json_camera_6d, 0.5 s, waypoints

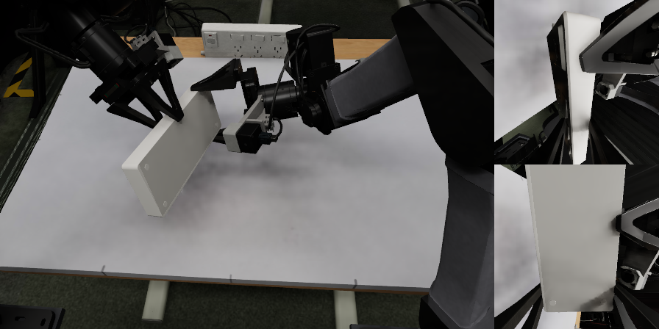R -64 -83 592, -98 14 17, -21 -79 -58, 88. L -111 -66 515, 63 69 35, 71 -34 -61, 33. Camera 552, -4 -57 -82
{"right": {"position": [-0.064, -0.083, 0.592], "rotation": [-0.053, 0.602, -0.797, -0.213, -0.787, -0.580], "gripper": 0.088}, "left": {"position": [-0.111, -0.066, 0.515], "rotation": [0.300, -0.636, 0.711, 0.714, -0.344, -0.609], "gripper": 0.033}}

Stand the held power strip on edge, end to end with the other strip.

{"right": {"position": [-0.064, -0.084, 0.592], "rotation": [-0.051, 0.610, -0.791, -0.207, -0.781, -0.589], "gripper": 0.092}, "left": {"position": [-0.112, -0.067, 0.513], "rotation": [0.302, -0.638, 0.708, 0.712, -0.344, -0.613], "gripper": 0.000}}
